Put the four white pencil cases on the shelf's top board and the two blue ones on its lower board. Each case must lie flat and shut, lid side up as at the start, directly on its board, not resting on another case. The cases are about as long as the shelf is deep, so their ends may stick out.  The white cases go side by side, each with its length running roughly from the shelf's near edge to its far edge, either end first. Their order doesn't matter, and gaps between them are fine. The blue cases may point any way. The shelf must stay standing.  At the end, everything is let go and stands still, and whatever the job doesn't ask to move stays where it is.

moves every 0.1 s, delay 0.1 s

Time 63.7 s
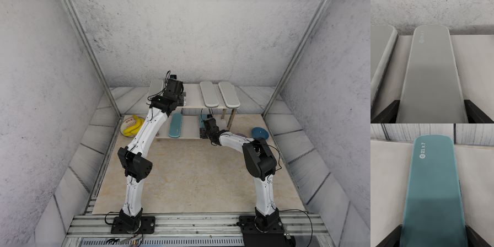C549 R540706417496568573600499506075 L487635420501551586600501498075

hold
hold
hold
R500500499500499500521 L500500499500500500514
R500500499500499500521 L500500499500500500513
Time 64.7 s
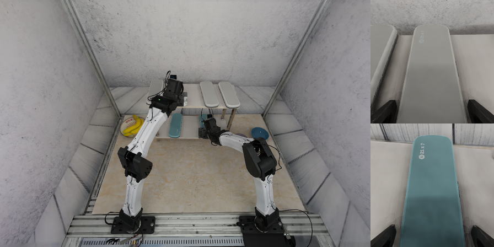C549 R540706418497568573600499505094 L487635420501551586600501498087

R500478492508499500500 L499476492509500500500
R500469481511499500500 L499467480512500500507
R499454476515500501500 L496457467514500500507
R496454471514500502500 L497455460513500500500
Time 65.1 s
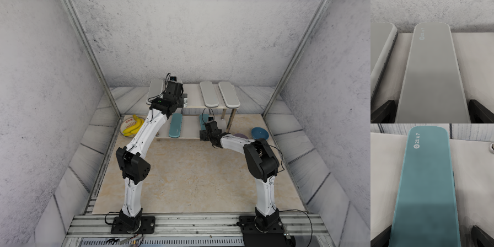C549 R543706411498567574600497505094 L486636417501549587600501498093

R494458471513499503500 L498456459513500499500
R495468483510500503500 L497465472510499499500
R498477484507501502500 L496477475507498500500
R498481484506501502500 L497484478505498500500
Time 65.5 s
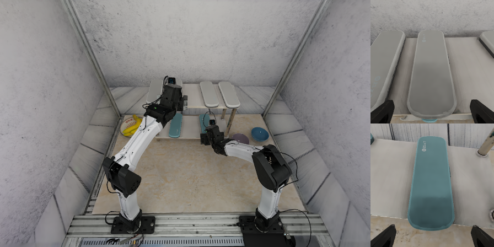C549 R542699404497562579600497506094 L487627407503542591600500497093

R498483483505501502500 L498489479503499501500
R497481484505501503500 L498485479504499500500
R497480488506501504500 L496481480505498499500
R498482488505501504500 L495483480504498499500
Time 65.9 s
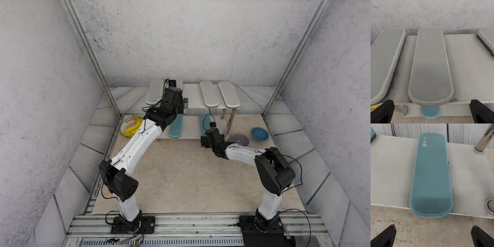C549 R543699398498562579600496506094 L487628403502542591600502497093

R498483490505501504500 L496483482504498499500
R497482492505501504500 L496485484504499499500
R496482492505501504500 L496487484503499499500
R496483491505501503500 L496487484503499499500
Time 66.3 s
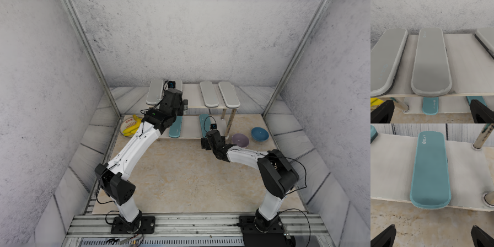C549 R543699395498561579600496506094 L487628399502542591600502497093

R497483490505501503500 L497486484504498499500
R497484493505501503500 L496486486504498499500
R498484497505501504500 L496487489504498499500
R497484499505501504500 L496486492504498499500
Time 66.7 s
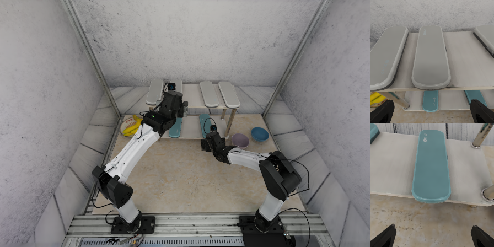C549 R543699393498561579600496506094 L487627397502542591600501497093

R497484499505500504500 L496487493503499499500
R497484499504500503500 L497486493503499499500
R497484500504500503500 L497486493503499499500
R497485500504500503500 L497487493503499499500
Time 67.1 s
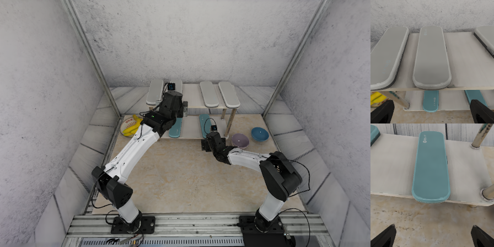C549 R543697393497560580600497506094 L487627397502541591600501498093

R497491500503500502500 L498490495
R499497500 L498494497
hold
R501503499
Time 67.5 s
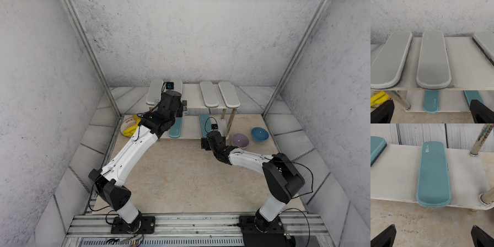C549 R542694393496557582600499506094 L486624395501539592600501499093

R501502500
hold
hold
hold
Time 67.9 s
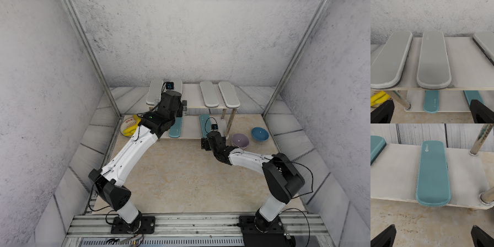C549 R542694393496557582600499506094 L486624395501539592600501499093

hold
hold
hold
hold
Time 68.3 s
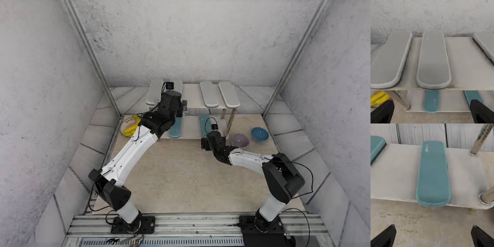C549 R542694393496557582600499506094 L486624395501539592600501499093

hold
hold
hold
hold
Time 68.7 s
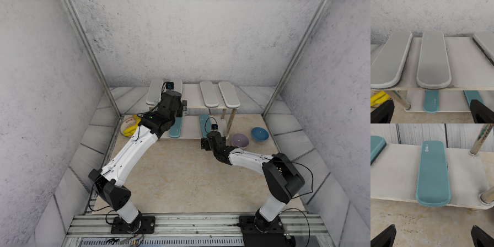C549 R542694393496557582600499506094 L486624395501538592600501499093

done
